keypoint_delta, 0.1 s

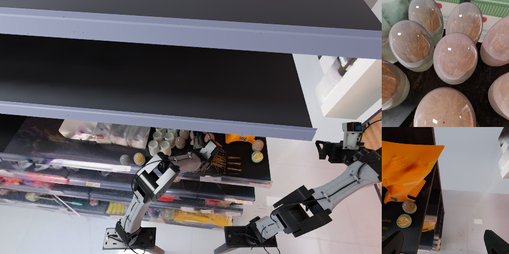R 527 668 380, -2 56 83, 100 3 0, 92. L 32 940 519, -18 61 77, 98 1 21, 53. Camera 981, 1 83 56, 100 -1 0

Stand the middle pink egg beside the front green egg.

R500500500 L500498496495500499504499501
